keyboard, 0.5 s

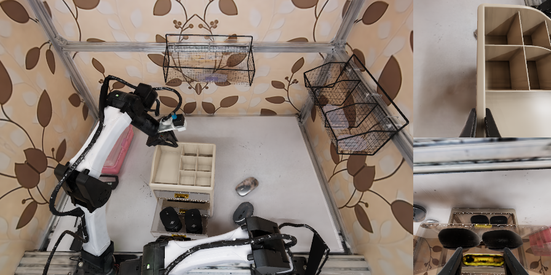R -98 748 180, 5 83 56, -100 0 8, 48. L -119 605 465, 63 77 -5, -8 0 -100, 9. Camera 883, -1 78 63, 100 1 0

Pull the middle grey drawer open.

R> a1 s12 x6 L> x6
